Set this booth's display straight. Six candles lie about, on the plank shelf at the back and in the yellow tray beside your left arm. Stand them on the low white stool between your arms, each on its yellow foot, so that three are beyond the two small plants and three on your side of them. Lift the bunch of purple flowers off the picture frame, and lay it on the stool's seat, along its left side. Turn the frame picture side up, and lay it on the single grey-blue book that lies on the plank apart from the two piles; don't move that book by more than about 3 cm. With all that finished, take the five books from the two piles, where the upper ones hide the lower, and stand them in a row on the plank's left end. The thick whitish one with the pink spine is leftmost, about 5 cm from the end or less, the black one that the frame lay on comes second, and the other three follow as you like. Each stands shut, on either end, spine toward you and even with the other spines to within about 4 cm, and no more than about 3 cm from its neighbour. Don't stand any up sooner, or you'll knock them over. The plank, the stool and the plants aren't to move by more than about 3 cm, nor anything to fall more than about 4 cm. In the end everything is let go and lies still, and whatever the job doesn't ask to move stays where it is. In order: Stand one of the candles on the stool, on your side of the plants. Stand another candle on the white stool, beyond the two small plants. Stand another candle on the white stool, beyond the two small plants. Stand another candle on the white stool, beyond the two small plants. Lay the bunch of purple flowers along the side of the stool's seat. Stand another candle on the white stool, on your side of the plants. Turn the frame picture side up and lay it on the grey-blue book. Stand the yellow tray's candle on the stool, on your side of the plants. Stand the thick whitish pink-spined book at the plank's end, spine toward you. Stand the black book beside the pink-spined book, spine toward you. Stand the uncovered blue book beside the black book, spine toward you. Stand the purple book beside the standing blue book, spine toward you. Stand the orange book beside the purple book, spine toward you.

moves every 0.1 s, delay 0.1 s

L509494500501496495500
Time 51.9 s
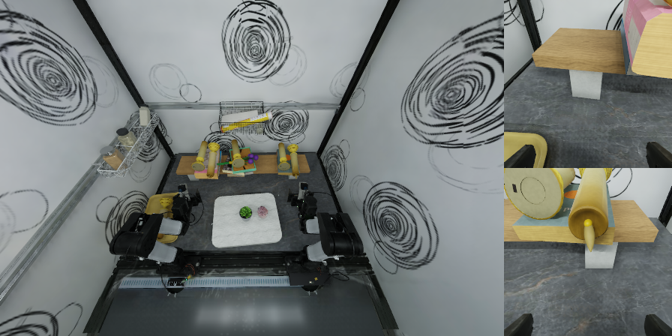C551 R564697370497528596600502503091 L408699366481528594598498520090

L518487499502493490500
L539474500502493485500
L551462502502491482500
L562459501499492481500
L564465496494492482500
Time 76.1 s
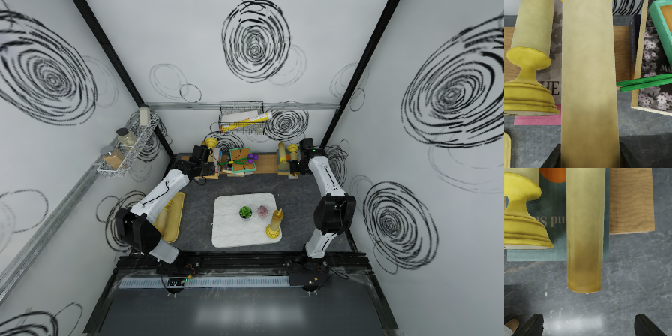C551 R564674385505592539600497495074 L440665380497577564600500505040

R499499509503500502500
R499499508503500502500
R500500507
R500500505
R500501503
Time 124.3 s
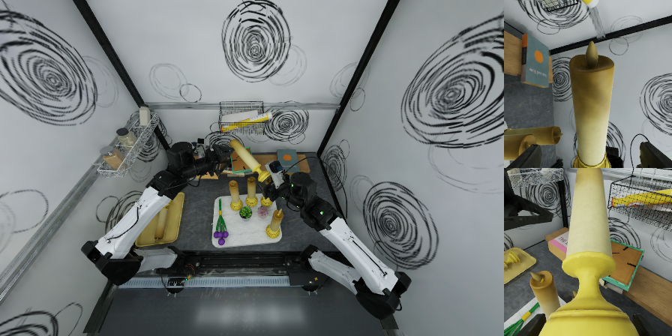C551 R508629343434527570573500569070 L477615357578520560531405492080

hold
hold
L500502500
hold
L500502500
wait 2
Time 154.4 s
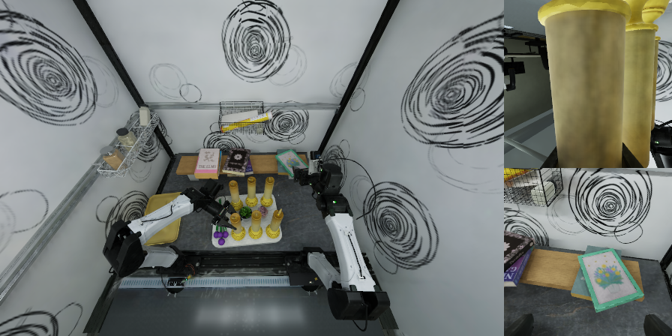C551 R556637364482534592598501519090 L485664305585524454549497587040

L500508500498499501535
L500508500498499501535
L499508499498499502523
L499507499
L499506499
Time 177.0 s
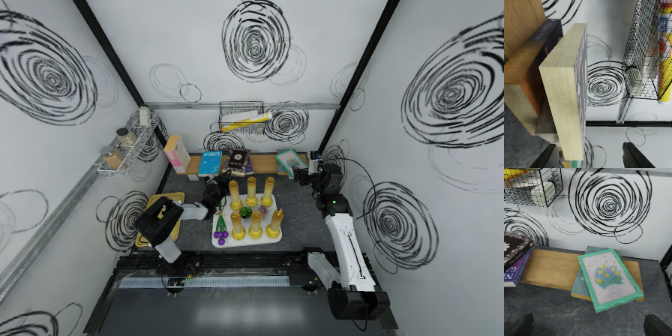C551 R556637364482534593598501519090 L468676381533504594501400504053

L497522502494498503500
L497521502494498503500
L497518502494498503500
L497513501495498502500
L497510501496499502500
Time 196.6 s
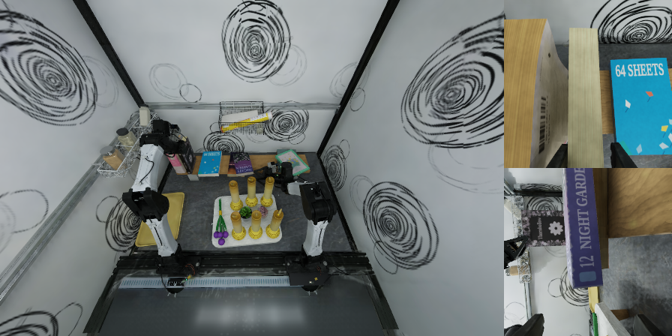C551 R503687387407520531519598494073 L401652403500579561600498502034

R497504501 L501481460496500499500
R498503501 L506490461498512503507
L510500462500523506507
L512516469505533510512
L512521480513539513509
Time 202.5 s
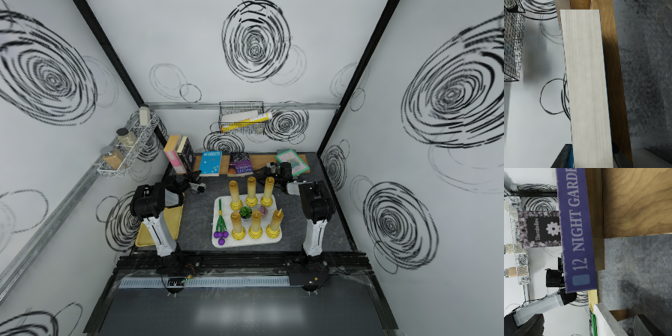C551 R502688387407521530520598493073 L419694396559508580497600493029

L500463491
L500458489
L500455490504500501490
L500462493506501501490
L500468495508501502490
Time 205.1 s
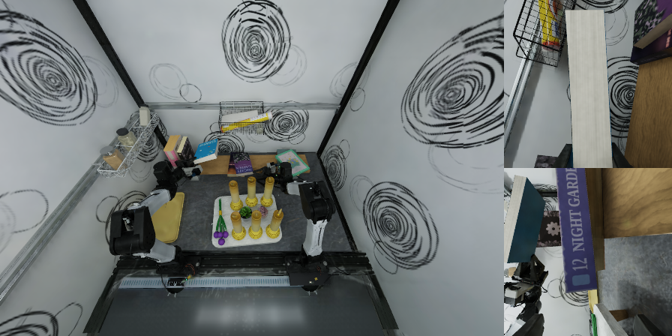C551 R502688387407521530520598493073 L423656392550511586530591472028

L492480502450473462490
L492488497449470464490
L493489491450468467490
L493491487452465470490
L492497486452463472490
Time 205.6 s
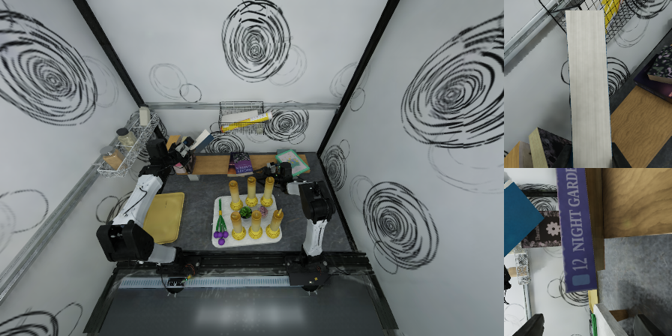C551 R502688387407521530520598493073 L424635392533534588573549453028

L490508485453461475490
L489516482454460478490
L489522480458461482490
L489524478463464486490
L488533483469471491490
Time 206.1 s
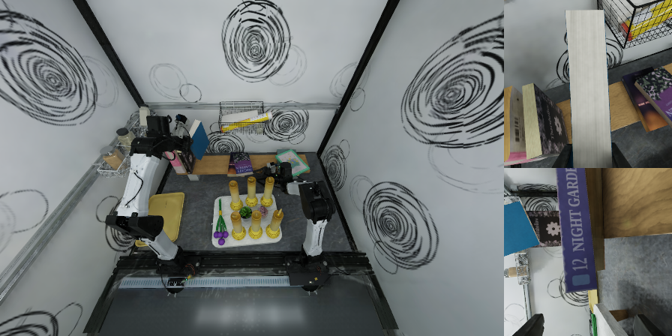C551 R502688387407521530520598493073 L424625390515562577597506477028

L486540489473477496490
L483549501479486499490
L481551512485492502490
L481548518490496502490
L480536523496496502490
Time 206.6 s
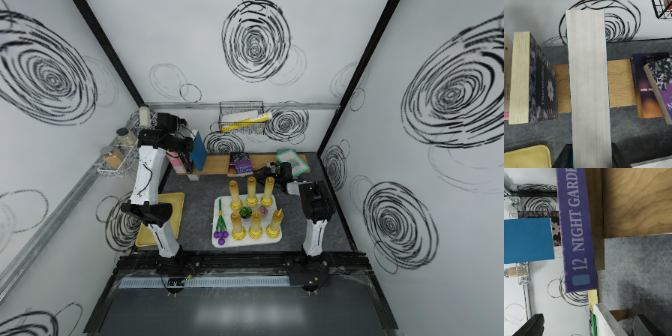C551 R502688387407521530520598493073 L421637390506579561600496496028

L482520524501497502490
L485516525503498502490
L490513518
L493515513
L496512508498500502490
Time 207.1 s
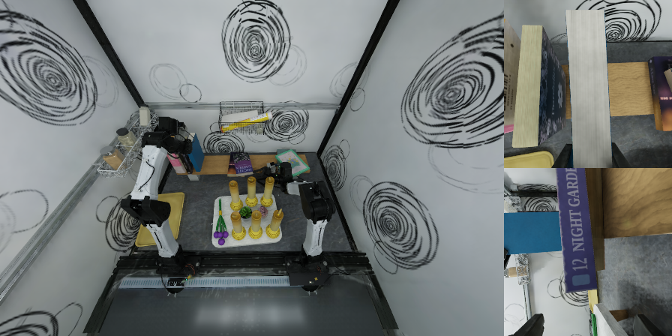C551 R502688387407521530520598493073 L416644396503578562600496500028

L497511506498501502490
L497512505497501502490
L496513505497500502490
L496512504497500502490
L497509503497500502490
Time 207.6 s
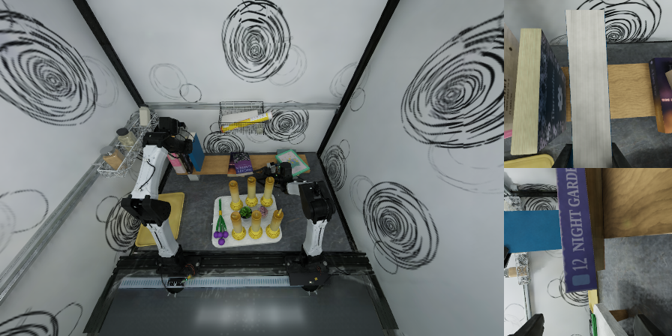C551 R502688387407521530520598493073 L416645397504578562600496499028

L498505501
L498501499
L499497498
L499495497
L499495497
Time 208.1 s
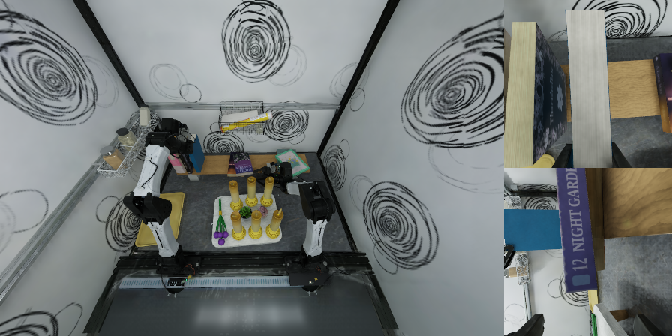C551 R502688387407521530520598493073 L415648398503580560600497498028

L499496497
L499497498
L499498498
L499498498
hold
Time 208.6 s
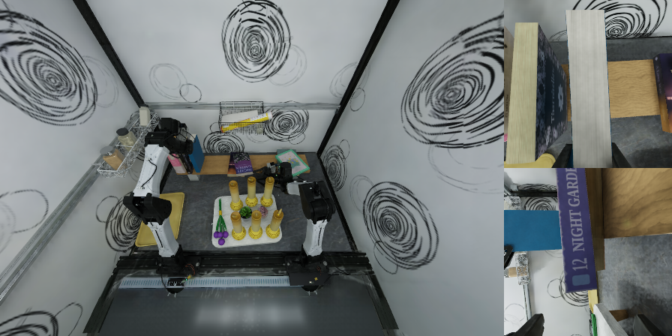C551 R502688387407521530520598493073 L415647398503580560600497499028

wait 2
R494499504 L497504505
R488499509 L494508510
R484499513 L492511514
R483500515 L492515517
R486501516 L496516516
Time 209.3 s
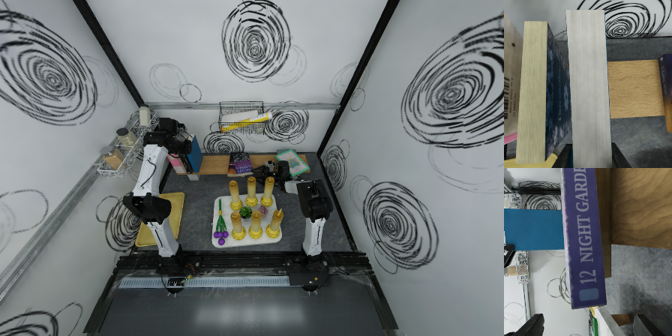C551 R499688389406520529520598495073 L413648398502580560600498500028

R488502516497502500500 L500515513
R490503515497503500500 L503515510
R490504513496503500500 L504514507
R490505512496502499500 L504508506
R490504512496502499500 L504507504
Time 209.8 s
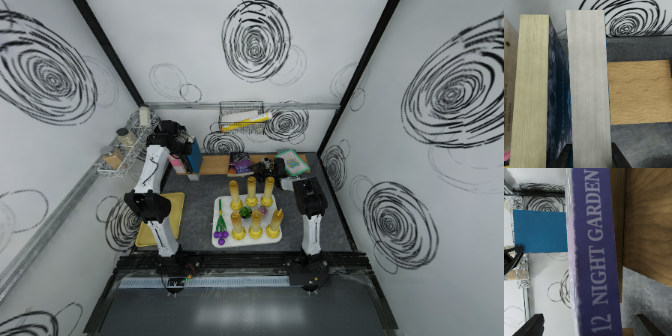C551 R494687394406519529519598496073 L411653401501580559600499500028

R491504512497502499500 L504506501
R492505510496502499500 L504506500
R495506507496502500500 L504505499500501499514
R498506504496502500500 L504505499500501499510
R500505502496502499500 L504505498499501499507
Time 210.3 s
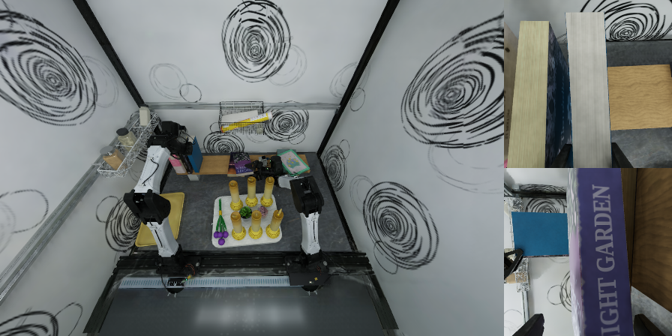C551 R490687398406519529519598497073 L411653403501578562600499500034

R500503502497502499500 L504509495497501499500
R500503502497502499500 L504510494496501499500
R500502502497502500500 L503509495496501499500
R500502502 L503506496
R499501501498501500460 L502500491
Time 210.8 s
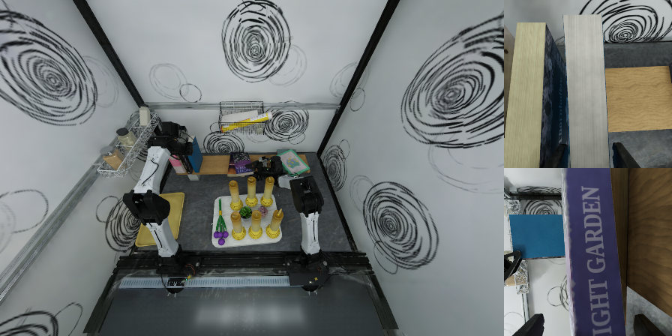C551 R490688398407520529519598494073 L411654403501578562600498500037

R499501501499501500460 L501496486
R499501501500500500460 L501488479
R500500500500500500476 L501482474
R502507499497501499482 L501483473
R504514497494502498485 L500486474
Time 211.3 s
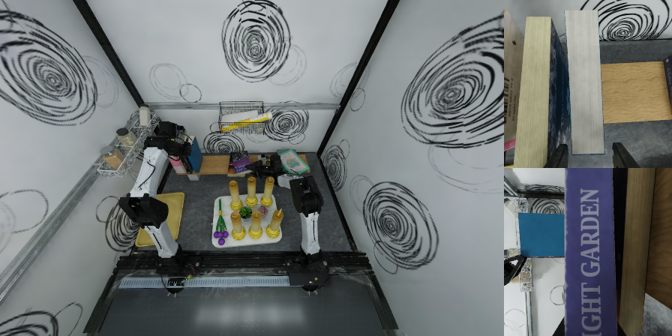C551 R489684399406517529517598499027 L411649398502578563600498500037

R504514497494501498485 L500496483497500500500
R504514497494501498485 L500503491496500500500
R505507497494501498490 L500508496496499500500
R505499495494501498490 L500508498496499500500
R506488494495501498490 L500507499
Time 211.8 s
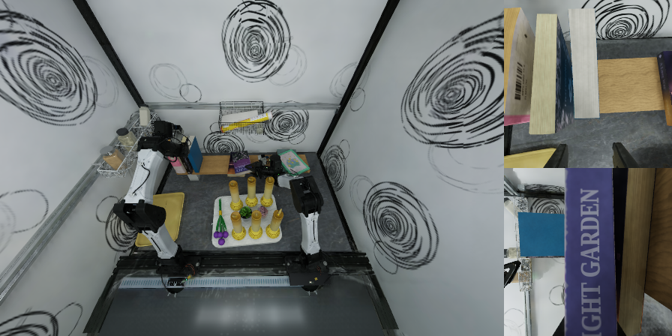C551 R489684399406517529518598499027 L411645393502578563600498500037

R507479493495500498490 L500506499
R509467493496500499490 L500505500
R510457493497499500490 L500504501
R510451495 L500503502
R509447498 L501503503
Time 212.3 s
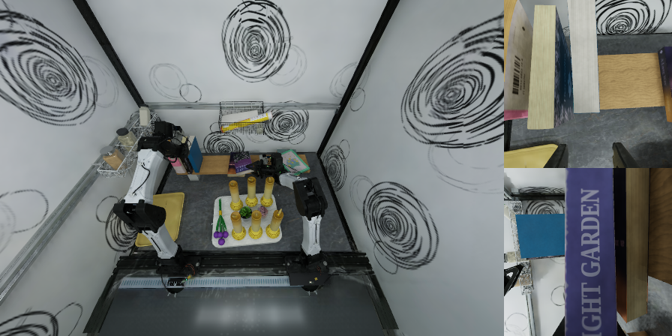C551 R491681397407523529521597490027 L412646391502579561600498500037

R505451500505499503490 L501502503
R503455500508499503490 L500501503
R501457501510498504490
R500458502511498504490
R500459502512498504490
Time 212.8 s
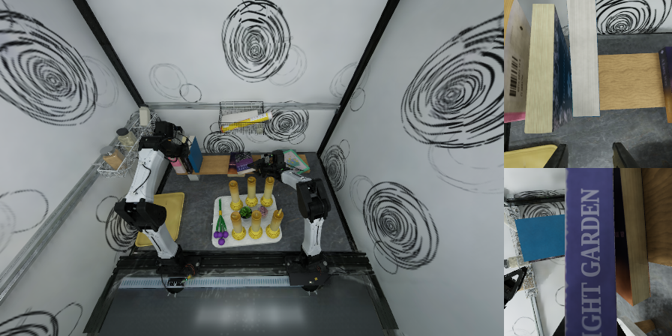C551 R493678396408527528523596483027 L412647392502580560600497500037

R500459502512498504490
R500460503512498504490
R498462503513498504490
R497466503513497504490
R496475501511497503490
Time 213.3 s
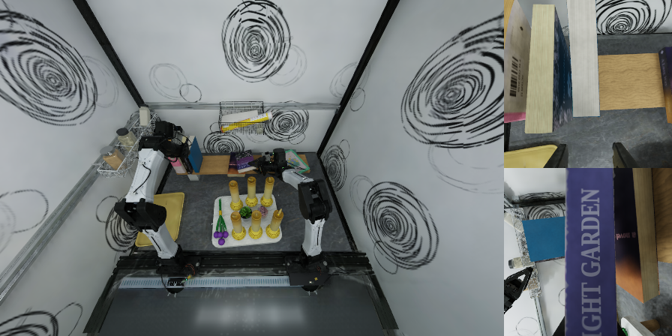C551 R494673396408526530522596484027 L412647392502580561600497500037

R497486500508497503490
R498495500505498501490
R499500500503499501490
R499502500
R500503500
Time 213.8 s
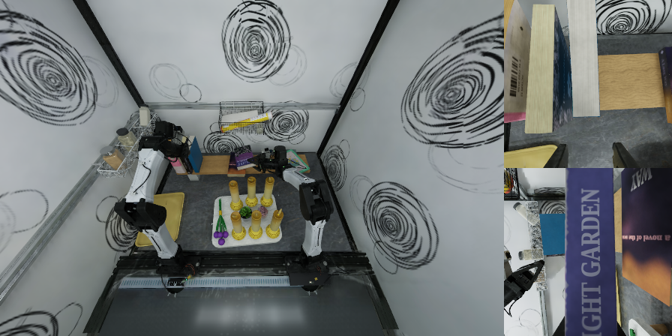C551 R493667396407520529519598493027 L412647392502580561600497500037

R500506500
R500507500
R500507499
R500507499
R500507499
R500506500
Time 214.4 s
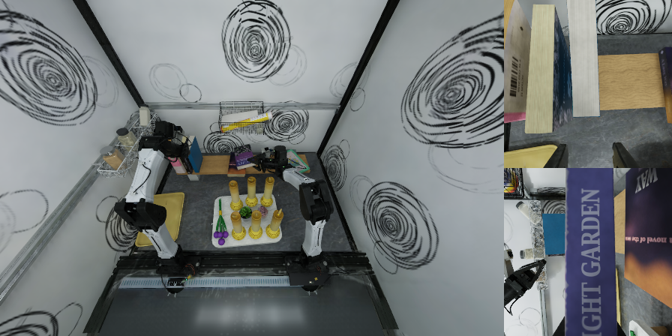C551 R493667396406520529519598494027 L412647392502580561600497500037

R500505500
R500504500
R500504500
R500503501
R500502501
R500502501
R501498496503496496490 L509493493500495489506
R502494491507492494490 L518485487499489477506
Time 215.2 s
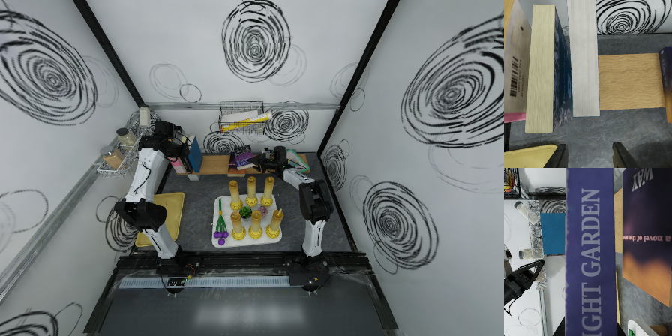C551 R493668396406520529519598494027 L412647392502580561600497501038

R504485485509488490490 L530471474497482464509
R506474482511486488490 L539459464495478456506
R506463477516484484490 L545452454492476451509
R505459471519484481490 L547449447489475448507
R504454471525486476490 L546450444486475447509
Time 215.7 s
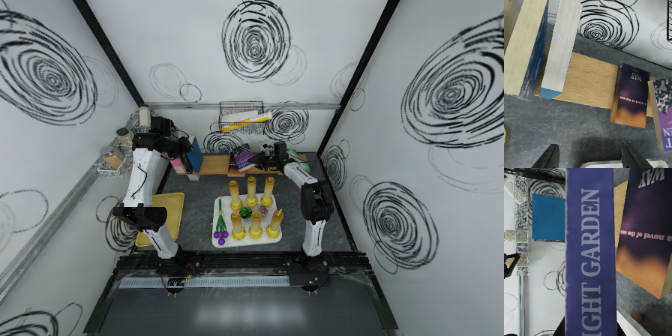C551 R494664394407531521533594510027 L422635386519576562588459524052

R505451475531489471490 L545452444484475447506
R505452480536493468490 L544457448481477449509
R505456482538495466490 L543461452480479452507
R507462482538497465490 L538471464482484460500
R510464485538499464490 L534483474484488468500
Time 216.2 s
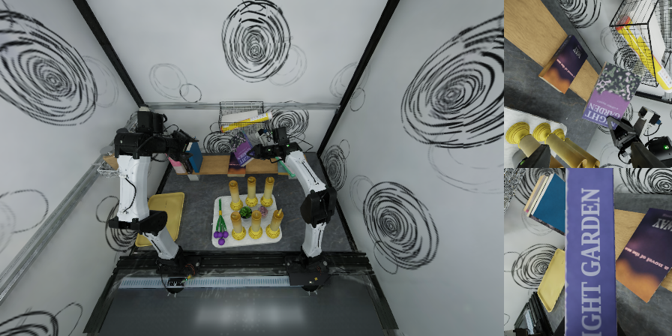C551 R493644390418549530557564552027 L438616370544565562541424550066

R511465487539500463490 L526497489489494479500
R511464488539501462490 L520504500494497487500
R510464488539501461490 L512502504499499493500
R509464488539501460490 L507496503501500495500
R507468487538499458490 L504491499503500496500
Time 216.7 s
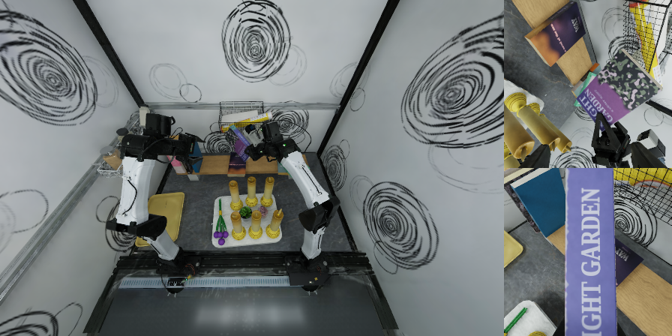C551 R491634385440560553568503573027 L446617368552564558522425563066

R505471487537499457490 L503492497502501497500
R500477486534497457490 L503493497502501497500
R496481484532495458490 L503493496502501498500
R494484484527495464490 L502494496
R493488485523495469490 L502495496
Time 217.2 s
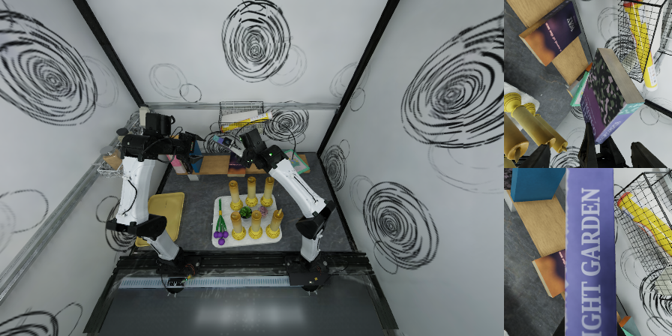C551 R483630377462559571542443570027 L447616369552562559520424562066

R495489488517497479490 L501498497
R496489491513498487490
R501486496510501495490 L500502500
R505485500507503499490 L500502501
R508483501506504502490
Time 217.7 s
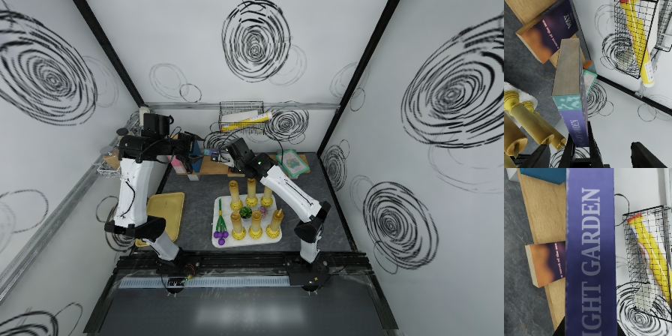C551 R478632372468557576517425564027 L447615368553560559520423561066

R508481500505505504490
R508481500505505504490
R508482499504505504490
R506483499504504504490
R504487499503503504490
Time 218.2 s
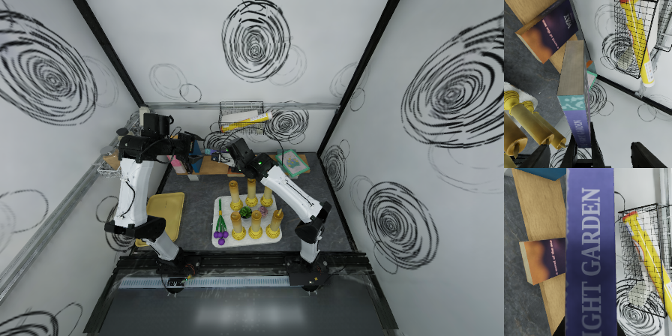C551 R479630373470555578518423561027 L447615368553560559520423561066

R501492499501502504490
R499497500
R498502500
R498502500
R498502500
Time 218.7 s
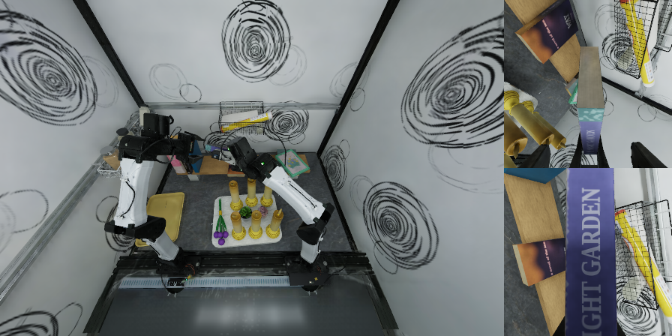C551 R480627372470552580522422559027 L447615368553560559520423561066

R499502501
R499502501
R499503501
R499504501
R499504501
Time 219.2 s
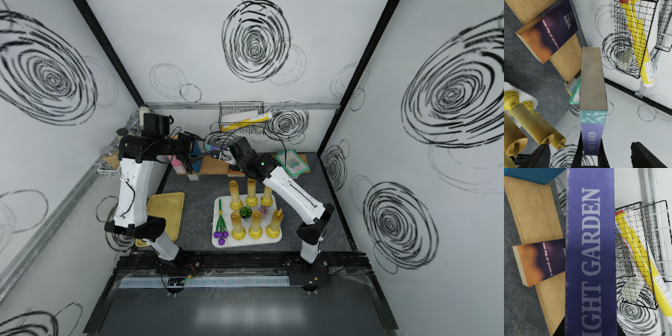C551 R480626372470552580523422559027 L447615368553560559520423561066

R499504501
R499504501 L505508509
R499505501 L510515518
R499506501 L513519525501500501500
R499506501 L513517527
R499505500 L511511526504499500500
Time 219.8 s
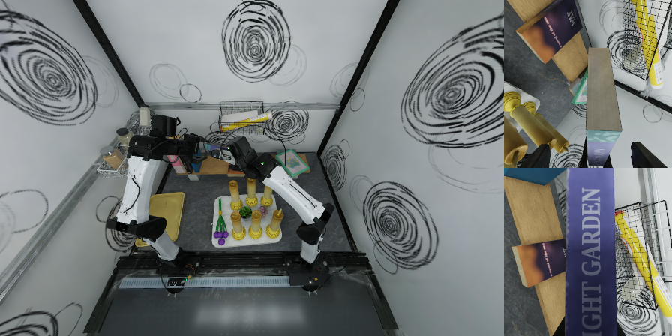C551 R480626372470552580523422559027 L451620371554562556522425562066

R500503500 L509508523504499499500
L505503516504499499500
L502501511503499499500
L500498506502498500460
L500498505502498500460
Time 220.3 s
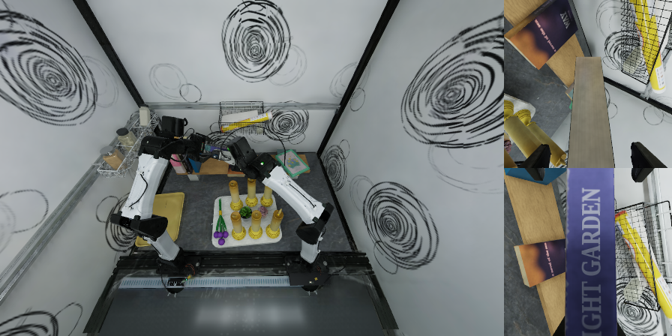C551 R480627372469553579522423560027 L453623377555560558522423560056

L499499504501499500464
L499499504501499500483
L499499504501499500485
L499499504501499500485
L499499503501499500485
L499499503
L499499503
L499499503
L499499502
L499498502
L499499502
L498499502
L498499502
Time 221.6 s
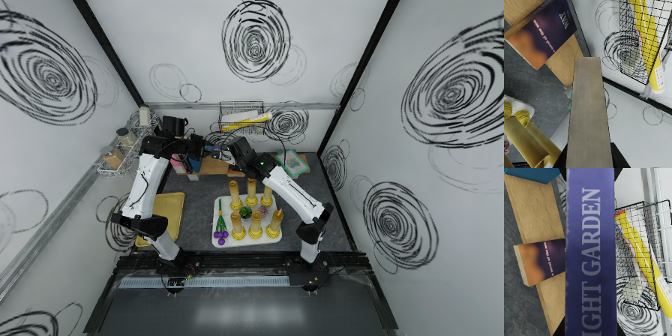C551 R480627372470552580522423559027 L454624377555560558522423560027

L499499502
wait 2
L499499501
hold
R500501499500500500525
R500501499500500500525
R500501499500500499518
R501503498 L504498495499502498490
R501503498 L505497493499503497490
